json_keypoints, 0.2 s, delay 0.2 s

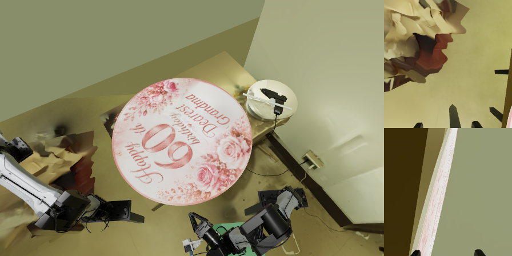R -44 17 278, 77 63 -10, -5 22 97, 44. L 176 603 564, 37 31 -88, 64 -76 0, 40. Camera -111 19 1245, 45 -3 -89, -7 -100 -1
{"right": {"points": [-136.5, -58.2, 289.9, -41.8, 9.9, 247.2, -45.2, 23.7, 309.5]}, "left": {"points": [131.7, 565.8, 668.8, 195.0, 580.0, 563.5, 156.6, 625.6, 563.5]}}

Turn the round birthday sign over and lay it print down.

{"right": {"points": [-137.2, -59.1, 242.1, -36.5, 4.7, 206.7, -36.0, 6.7, 271.7]}, "left": {"points": [131.8, 565.7, 668.8, 195.3, 579.6, 563.5, 156.4, 625.8, 563.5]}}
